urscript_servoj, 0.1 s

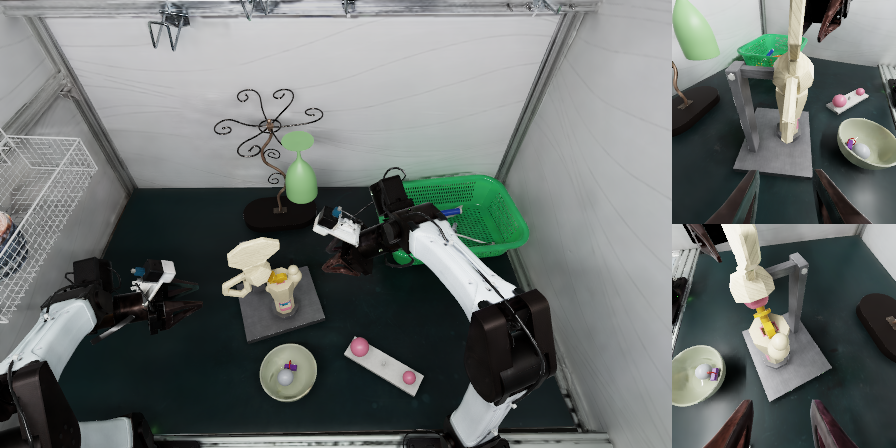R joints 21 96 83 -46 -45 -48, 330 -56 218, 9 78 -62, 99 -14 -2, 45. L joints 18 74 43 -41 72 69, 265 224 178, 38 -88 -30, -91 -41 3, 45. Camera -140 -65 878, 65 0 -76, -1 -100 0
servoj([0.3600, 1.6695, 1.4409, -0.8079, -0.7774, -0.8445]) # right
rq_move(132) # right
servoj([0.3097, 1.2942, 0.7527, -0.7135, 1.2511, 1.2109]) # left
rq_move(132) # left

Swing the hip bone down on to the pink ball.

servoj([0.3612, 1.6664, 1.4362, -0.8054, -0.7774, -0.8451]) # right
rq_move(131) # right
servoj([0.3592, 1.3263, 0.8138, -0.9194, 1.3146, 1.4045]) # left
rq_move(131) # left
